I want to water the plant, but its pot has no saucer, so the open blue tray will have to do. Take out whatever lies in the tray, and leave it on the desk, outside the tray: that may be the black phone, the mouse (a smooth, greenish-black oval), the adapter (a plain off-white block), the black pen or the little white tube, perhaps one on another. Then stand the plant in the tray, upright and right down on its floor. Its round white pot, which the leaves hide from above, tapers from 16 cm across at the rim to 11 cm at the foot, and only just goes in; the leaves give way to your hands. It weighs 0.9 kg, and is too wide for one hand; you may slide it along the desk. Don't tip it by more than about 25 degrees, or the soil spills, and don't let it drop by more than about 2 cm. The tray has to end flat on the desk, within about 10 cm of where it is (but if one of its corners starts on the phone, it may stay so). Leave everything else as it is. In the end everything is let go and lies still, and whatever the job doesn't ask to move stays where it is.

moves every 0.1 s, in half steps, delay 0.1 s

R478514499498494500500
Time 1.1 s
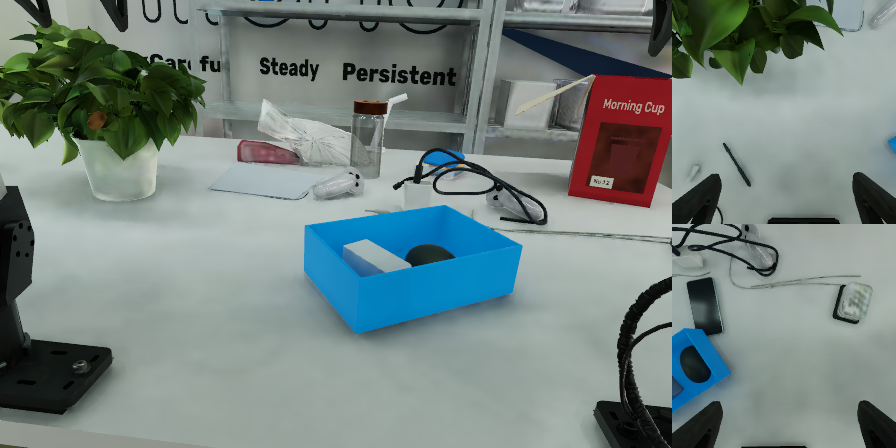C521 R603499390505588548599501486094 L423497410505588546599501488094

R455528498496488499500
R421546495494480497494
R404548495496478497494
R396550494497478496492
R399552497499480496495
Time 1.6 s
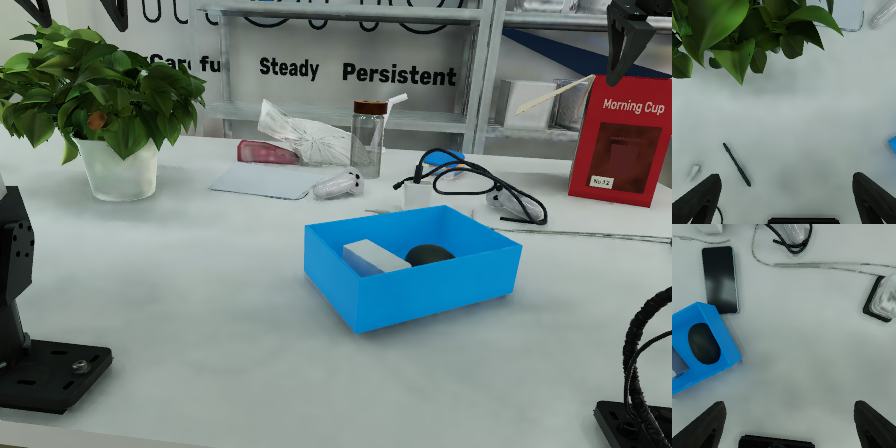C521 R591507389499591541600501499089 L423497410505588546599501488094

R399556501499480496492
R400554503499480496495
R398554506499482496493
R396556506499482496495
R394562506497482496493
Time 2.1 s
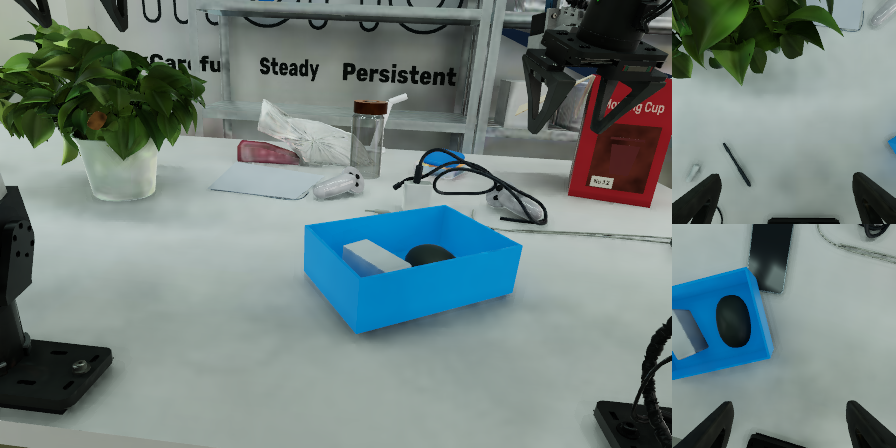C521 R567520387493594534598499522078 L423497410505588546599501488094

R394568508496482497495
R394568508494482497493
R392568508494482499495
R390568507494480499493
R388570505494478499495
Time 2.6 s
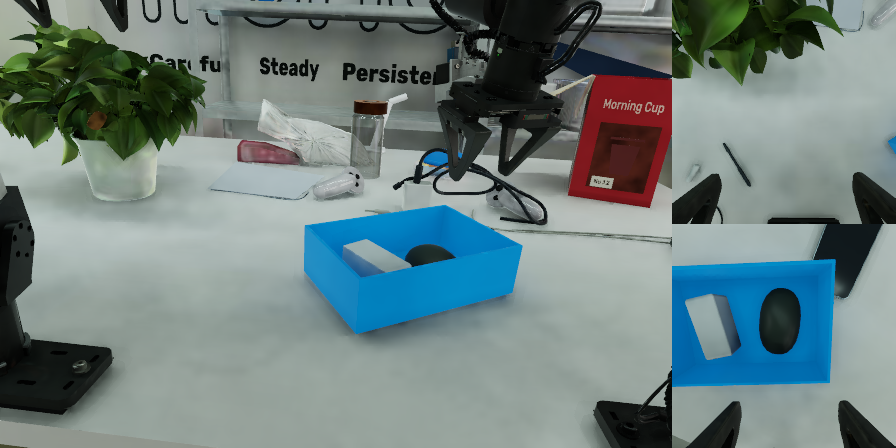C521 R545533386490596526591499540067 L423497410505588546599501488094

R387568503494478499493
R387566503494478501495
R402546507496482503495
R413526512499486506500
R441504514503492508500
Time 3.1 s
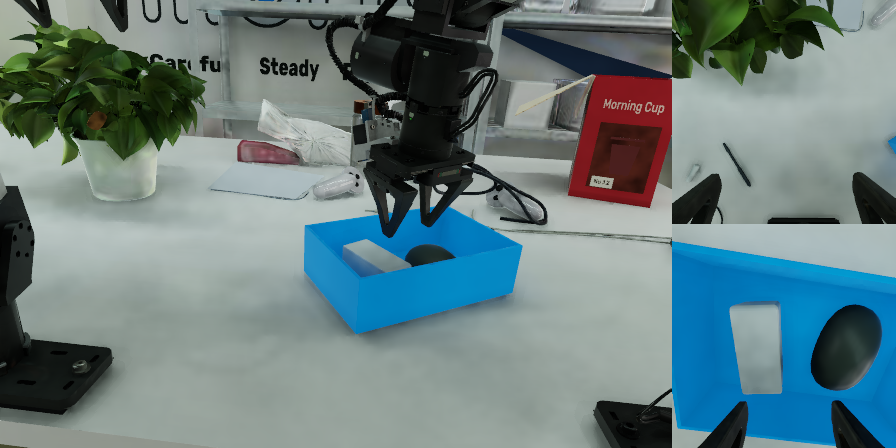C521 R525550384492598516583498556058 L423497410505588546599501488094

R463494511503498508500
R479490507501500506500
R483490506
R484490504
R484492504
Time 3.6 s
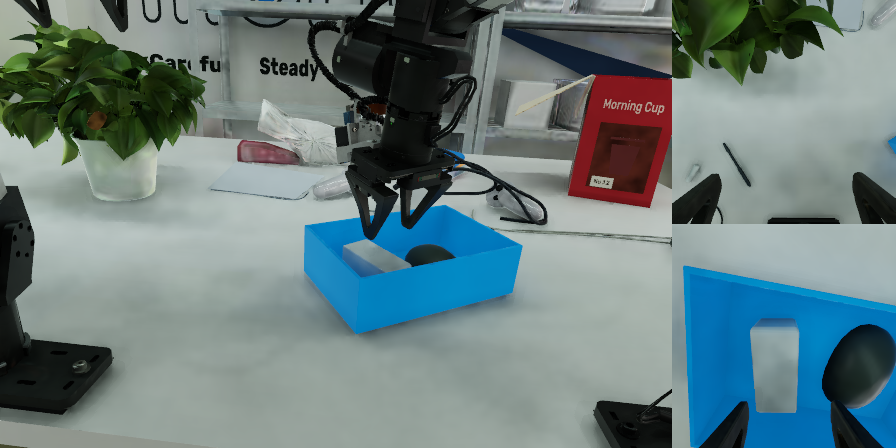C521 R519552385490598517581498559057 L423497410505588546599501488094

R488496502
R492498499
R497500496
hold
hold
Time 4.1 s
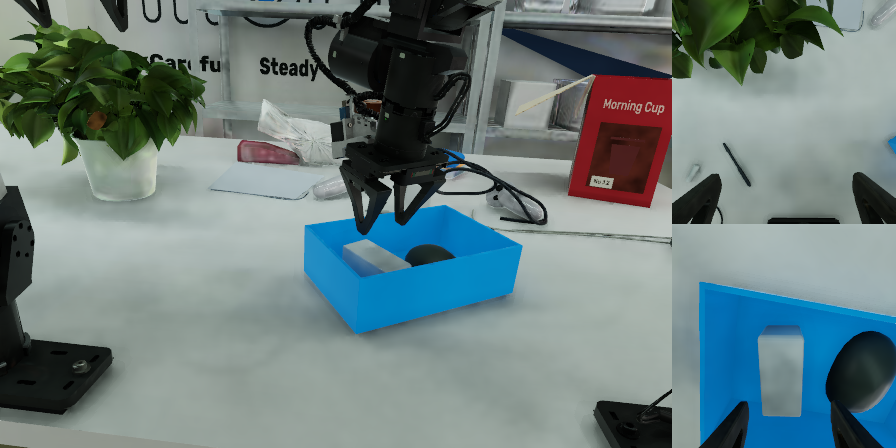C521 R517551386488598518581500559057 L423497410505588546599501488094

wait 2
R500520498
R499540496
R497564496
R499584494
R501582496
R500566500
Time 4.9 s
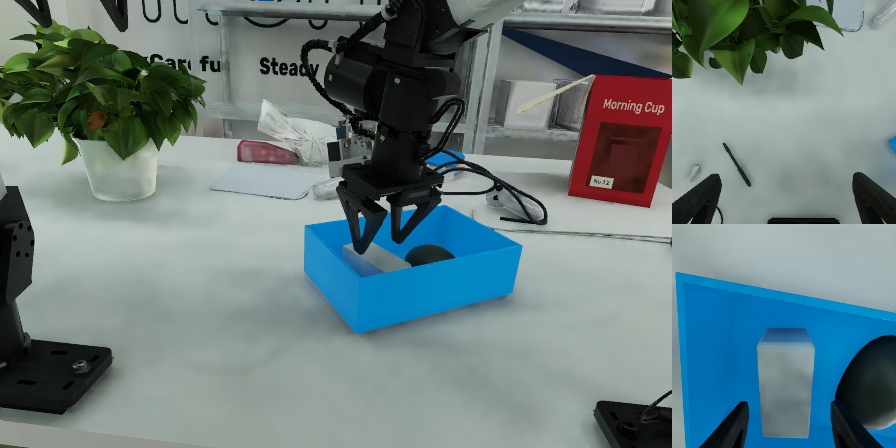C521 R517558385489598516581500559057 L423497410505588546599501488094

R498552502
R498546502
R502538500
R504528497
R506520497
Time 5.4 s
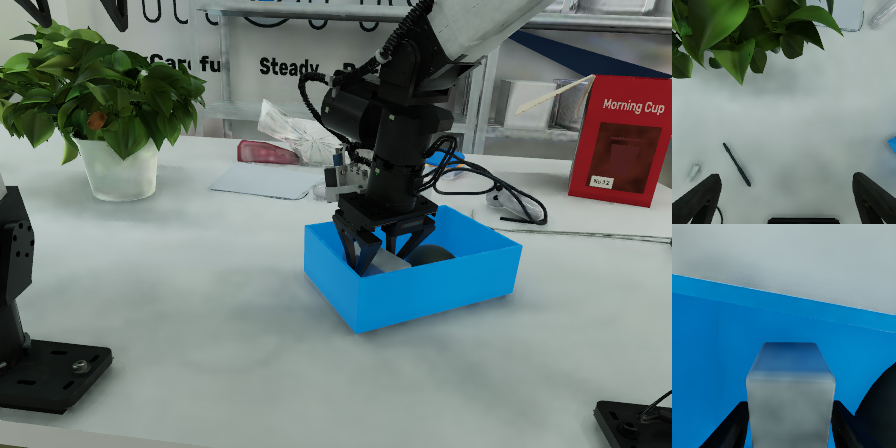C521 R516565386488598517581500559057 L423497410505588546599501488094

R507518495
R511518492
R511518492
R509514493
R504508497
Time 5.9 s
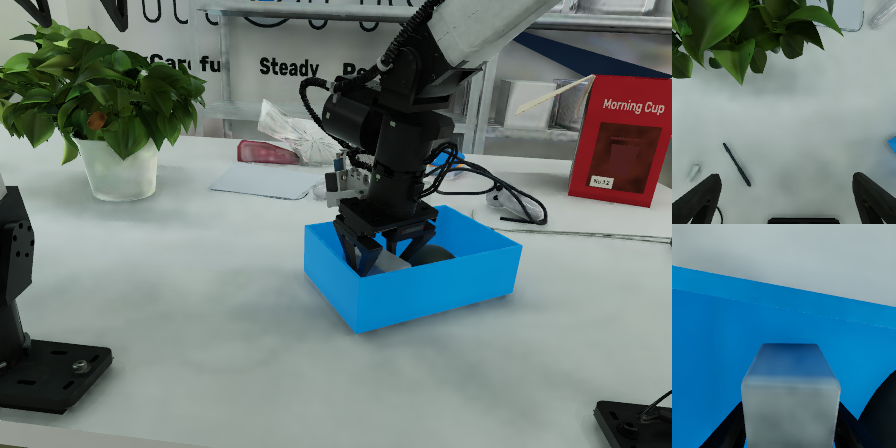C521 R516567385488598517581500559057 L423497410505588546599501488094

R502504500
hold
hold
hold
hold
R502500500500498500462
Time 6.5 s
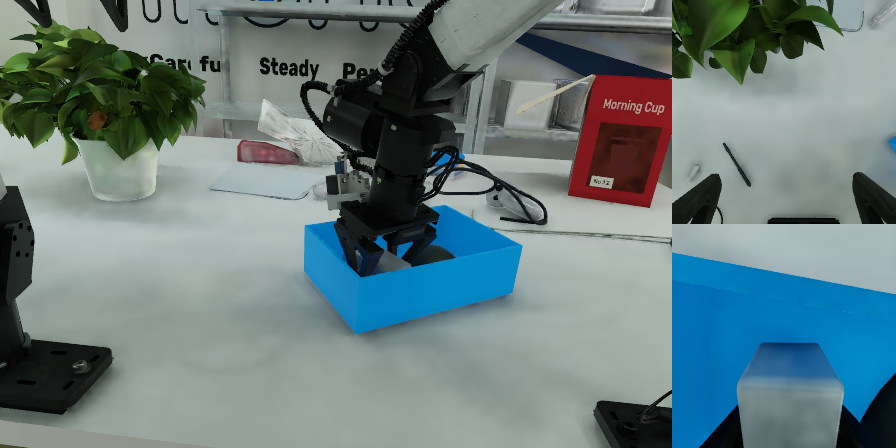C521 R517567385487598517581500559057 L423497410505588546599501488094

R502500500500498500461
R502500500500498500479
R502500500500498500479
R502500500500498500479
R502478500
R502456500
R502412500
R500368502
R506342481503488504490
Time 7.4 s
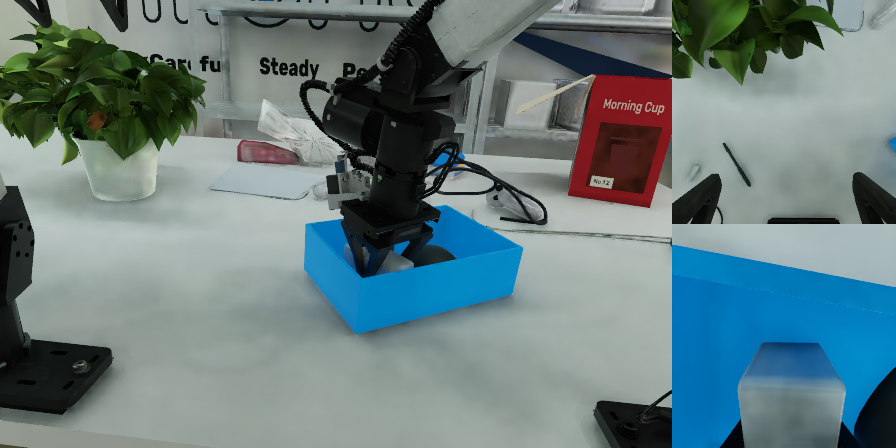C521 R517565384489598515581500559040 L423497410505588546599501488094

R518336455505478505490
R544380405502462502490
R555426371498448498490
R563462354496438497490
R569482350493436495490
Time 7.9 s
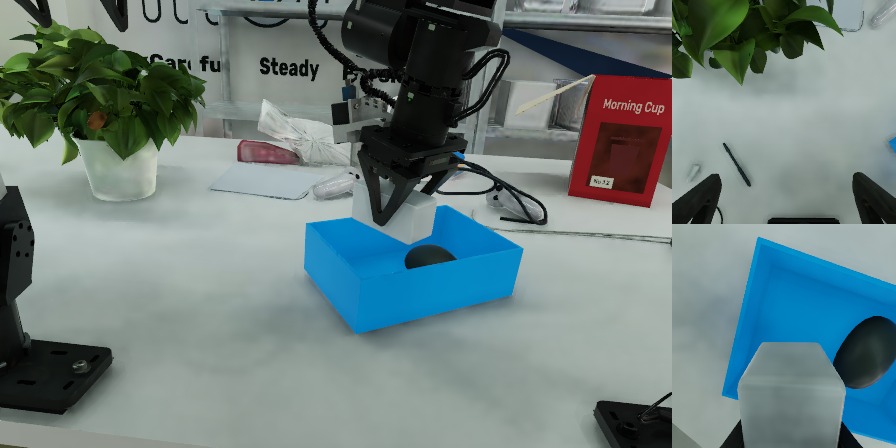C521 R520544374483597517570500572040 L423497410505588546599501488094

R563486356496434497490
R560486359498436500490
R549518386498446500490
R541554414498458500490
R526586454498476498490
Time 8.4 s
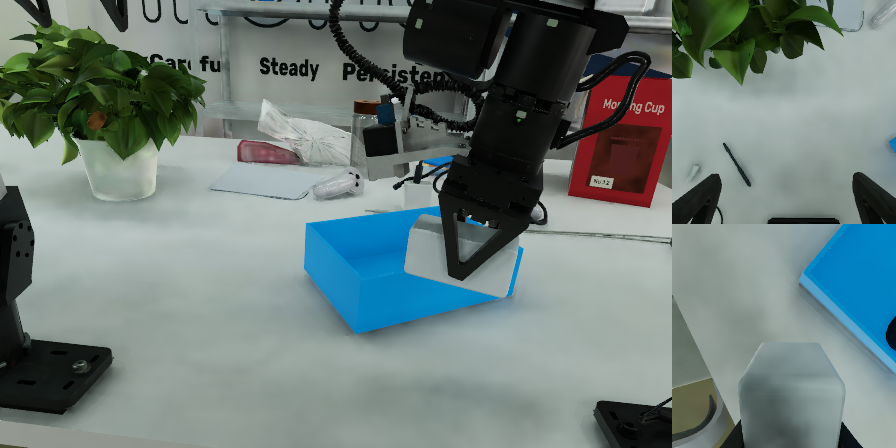C521 R529545349479597509539499592040 L423497410505588546599501488094

R504596481501488504490
R476574503504494514490
R463558511506496517490
R459540512507496519490
R463532511506496517490
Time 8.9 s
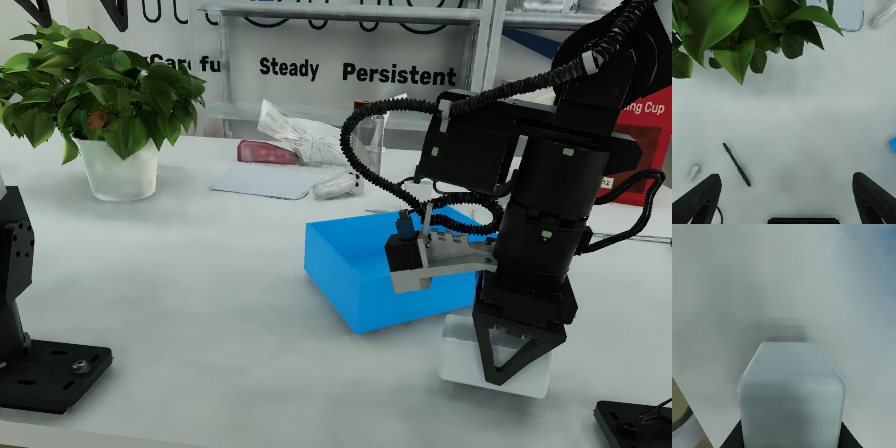C521 R537567341487599504531500595040 L423497410505588546599501488094

R469514510504496516490
R473500508504496514490
R479498507503496510490
R479498507503498510490
R479498507503498510490
R481498507503498510490
R481498507503498510490
R481498507503498510490
R481498507503498510490
R481498507503498510490
R481498507503498510490
R481498507503498510490
R481498507503498510490
R481498507503498510522
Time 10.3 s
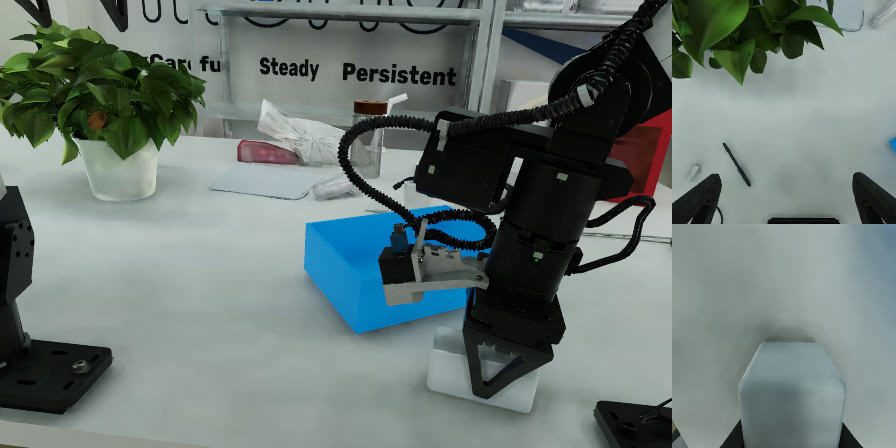C521 R536570342484599505530500595040 L423497410505588546599501488094

R481498507503498510522
R482498504501498508518
R492496501
R500496498
R503496496
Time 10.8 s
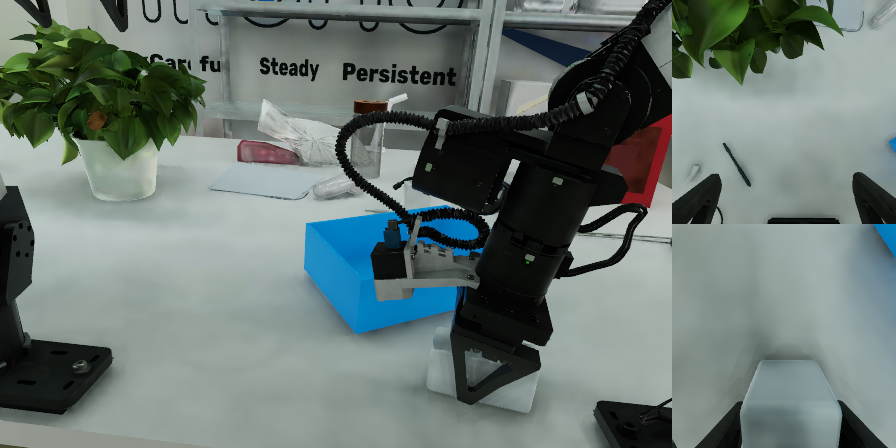C521 R533570343479597507529500596060 L423497410505588546599501488094

R504466497
R504438497
R503392506500504498500
R505360509500506498500
R520382546501530492508
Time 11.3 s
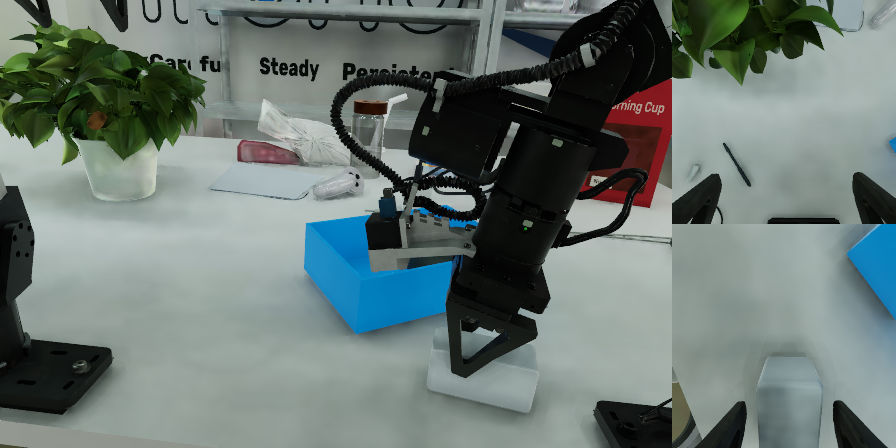C521 R531563344477597507529500596060 L423497410505588546599501488094

R539418582500552484508
R552470614499572478511
R549498627499582478507
R541506638503586479511
R532502645508590485508
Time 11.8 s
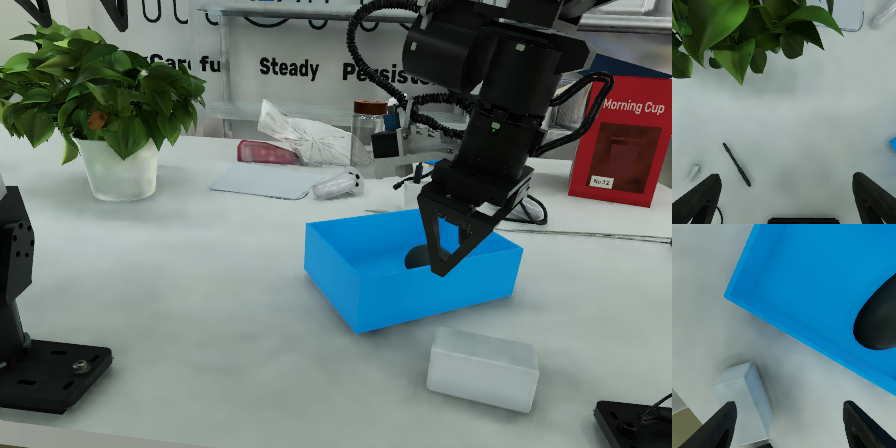C521 R533549363484598514560498580076 L423497410505588546599501488094

R526498652512592486512
R525496654515592488508
R520494633517580490508
R519492610515568490500
R519490566513546492500
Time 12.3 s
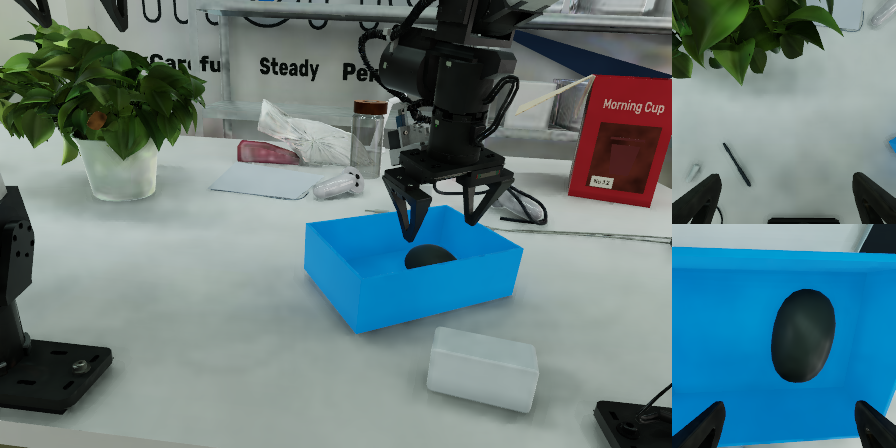C521 R536552389501598519591491541091 L423497410505588546599501488094

R517488538509530493500
R518490516507518493500
R516490512505514493500
R516490512505512493500
R516490512505510493500
